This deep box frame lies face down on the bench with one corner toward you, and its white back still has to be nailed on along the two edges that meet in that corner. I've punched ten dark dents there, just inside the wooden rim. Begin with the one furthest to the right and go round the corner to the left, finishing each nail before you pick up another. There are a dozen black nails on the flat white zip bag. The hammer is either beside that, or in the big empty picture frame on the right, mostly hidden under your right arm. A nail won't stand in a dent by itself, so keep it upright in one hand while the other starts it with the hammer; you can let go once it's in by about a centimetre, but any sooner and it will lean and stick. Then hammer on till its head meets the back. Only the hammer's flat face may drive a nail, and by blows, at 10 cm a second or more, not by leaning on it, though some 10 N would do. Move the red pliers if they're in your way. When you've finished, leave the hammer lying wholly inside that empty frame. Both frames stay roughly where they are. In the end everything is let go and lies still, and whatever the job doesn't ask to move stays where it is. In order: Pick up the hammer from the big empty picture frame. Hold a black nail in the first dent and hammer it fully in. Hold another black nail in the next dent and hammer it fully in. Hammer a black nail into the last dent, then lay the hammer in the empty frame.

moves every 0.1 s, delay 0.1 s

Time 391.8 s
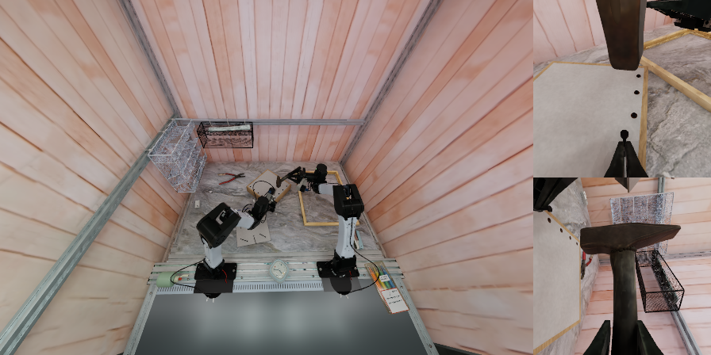C551 R538670399400499509502400509021 L518692378548531582586502449001

L506481502504501495499
L505485501503501496499
L504488501502501498499
L503490500
L502492500
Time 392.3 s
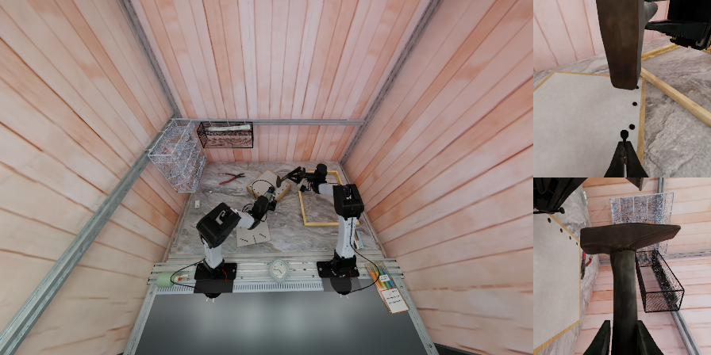C551 R538670399400499509502400509021 L518689379549527583586500449001

L501496499
hold
L501502499
L501502499
L500502500
